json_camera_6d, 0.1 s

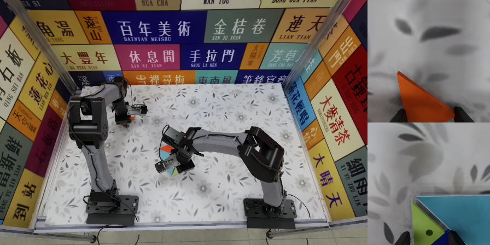R -24 193 912, -22 59 77, -43 -77 47, 43. L -282 -6 1037, -1 50 87, 20 85 -49, 49. Camera 906, 1 -51 -86
{"right": {"position": [-0.024, 0.193, 0.912], "rotation": [-0.873, 0.229, -0.430, -0.432, -0.771, 0.467], "gripper": 0.043}, "left": {"position": [-0.282, -0.006, 1.037], "rotation": [0.979, -0.170, 0.110, 0.202, 0.849, -0.489], "gripper": 0.049}}

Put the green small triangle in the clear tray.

{"right": {"position": [-0.025, 0.187, 0.902], "rotation": [-0.871, 0.227, -0.436, -0.432, -0.775, 0.460], "gripper": 0.042}, "left": {"position": [-0.282, -0.010, 1.030], "rotation": [0.979, -0.170, 0.111, 0.203, 0.848, -0.490], "gripper": 0.043}}
